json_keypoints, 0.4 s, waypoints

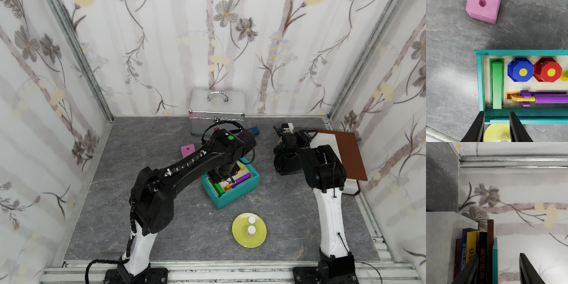R 527 -382 107, 47 -88 2, -1 2 100, 48. L 300 34 153, 20 12 -97, 50 -87 0, 29. Camera -127 59 881, 63 -1 -78, -1 -100 0
{"right": {"points": [470.4, -275.8, 104.6, 527.1, -382.4, 73.3, 526.1, -381.3, 141.0]}, "left": {"points": [275.5, 19.6, 269.7, 312.1, 12.3, 153.0, 287.6, 55.0, 153.0]}}

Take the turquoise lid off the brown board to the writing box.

{"right": {"points": [472.4, -274.4, 102.2, 531.1, -379.6, 69.2, 531.0, -378.7, 138.2]}, "left": {"points": [275.5, 19.6, 269.8, 312.0, 12.4, 153.1, 287.7, 54.9, 153.2]}}
